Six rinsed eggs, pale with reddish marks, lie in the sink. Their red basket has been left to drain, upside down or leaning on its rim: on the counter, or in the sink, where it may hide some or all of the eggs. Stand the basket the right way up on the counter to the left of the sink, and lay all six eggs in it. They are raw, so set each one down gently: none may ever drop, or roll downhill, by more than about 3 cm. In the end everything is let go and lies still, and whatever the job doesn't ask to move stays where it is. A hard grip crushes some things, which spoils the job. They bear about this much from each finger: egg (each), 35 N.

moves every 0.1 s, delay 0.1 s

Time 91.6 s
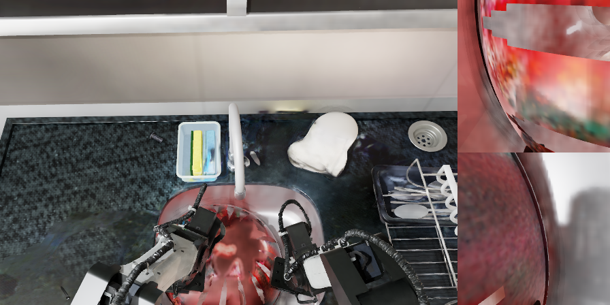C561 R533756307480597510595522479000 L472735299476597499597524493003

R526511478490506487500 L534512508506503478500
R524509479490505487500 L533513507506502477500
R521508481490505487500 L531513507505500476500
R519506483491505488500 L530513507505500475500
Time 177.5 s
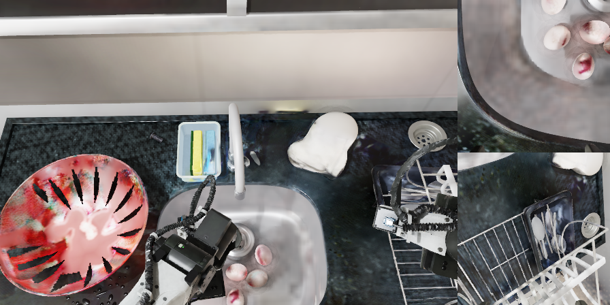C561 R577648302503588548525453585056 L486707292493599510599506513067

L524527499496503498500
L526527500497503497500
L530534500495504498500
L524526499496503498500
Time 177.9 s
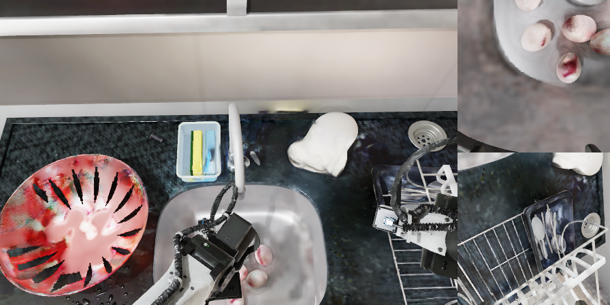C561 R577648302503588548525453585056 L494717293495600508600504508067

L524525502497503497500
L524523505498503496500
L525526505498504496500
L523524503498504497500
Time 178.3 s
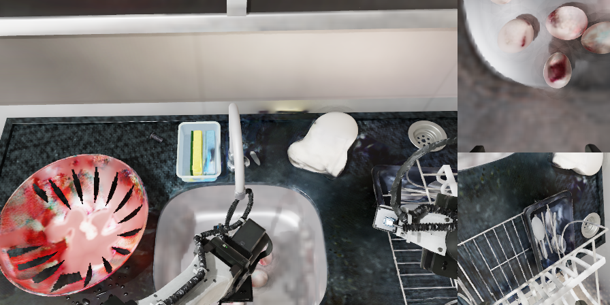C561 R577648302503588548525453585056 L499725293496600505600504504067

L518514503499503497500
L515510503499503497500
L512510503499503497500
L510512501498504498500
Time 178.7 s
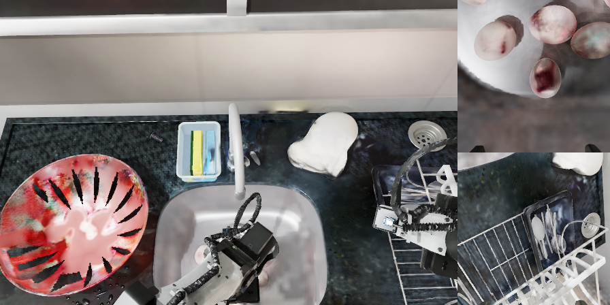C561 R577648302503588548525453585056 L503732294498600504600502502067

L508512499497504499500
L507511499497504499500
L507509499498504499500
L508509499498504499500
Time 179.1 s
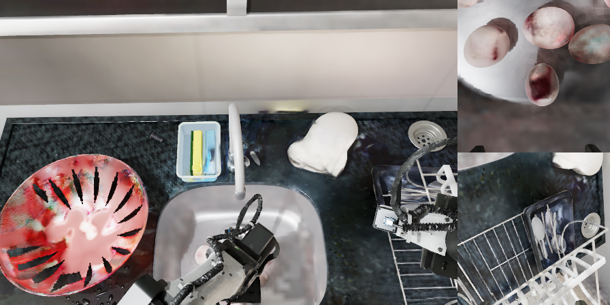C561 R577648302503588548525453585056 L504736295499600503600501500067

L507509499498504499500
L506507498497504499500
L506504497498503499500
L505502498498503499500
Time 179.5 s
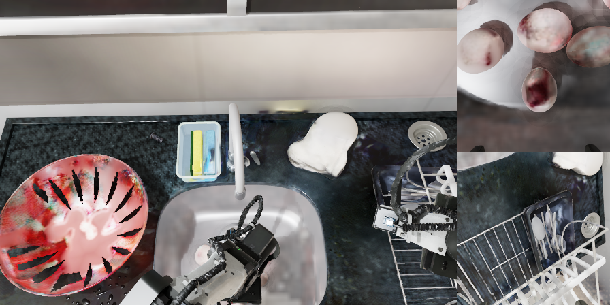C561 R577648302503588548525453585056 L505738295499600503600501499067

L504501498498503500500
L504501497498503500500
L503501497498502500500
L503501496498502500500
